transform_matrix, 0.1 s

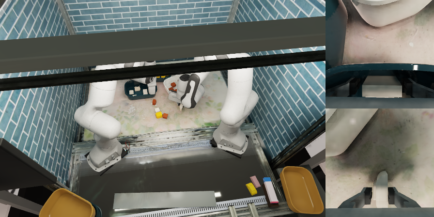R 284 -135 32, 1 1 -100, -51 -86 -1, 27. L 475 69 33, 0 1 -100, -100 -2 0, 76. Camera -571 113 1191, 59 -8 -81, -13 -99 0
right matrix: 0.863 -0.506 0.008 0.284 -0.506 -0.863 0.007 -0.135 0.003 -0.010 -1.000 0.032; gripper: 0.027
left matrix: 0.025 -1.000 0.002 0.475 -1.000 -0.025 0.009 0.069 -0.009 -0.002 -1.000 0.033; gripper: 0.076

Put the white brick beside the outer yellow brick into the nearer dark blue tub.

right matrix: 0.863 -0.505 0.001 0.283 -0.505 -0.863 0.008 -0.137 -0.003 -0.007 -1.000 0.035; gripper: 0.022
left matrix: 0.025 -1.000 -0.001 0.471 -1.000 -0.025 0.004 0.073 -0.004 0.001 -1.000 0.046
